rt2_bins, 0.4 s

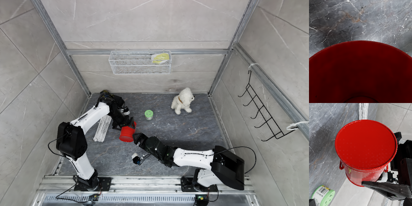R 212 41 160, 62 68 -39, 2 49 87, 94. L 297 127 136, -13 -38 -91, -7 -92 40, 93. Camera -121 -57 886, 65 1 -76, 0 -100 -1

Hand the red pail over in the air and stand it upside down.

0 128 128 128 128 128 128 0 128 128 128 128 127 128 79
